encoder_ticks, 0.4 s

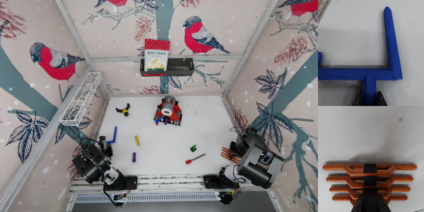R joints -39 78 41 -51 0 -8, 156 -432 40, 0 0 -100, -52 -85 0, 18. L joints 49 86 10 27 33 31, 239 443 13, 77 7 -64, 10 -99 1, 18. Camera -124 54 897, 64 1 -77, -1 -100 -2
1604,2937,2509,1464,2046,1960,18,2603,3023,2157,2356,2428,2401,18

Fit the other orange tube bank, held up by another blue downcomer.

1604,2928,2523,1442,2046,1960,4,2600,2994,2166,2313,2426,2398,4
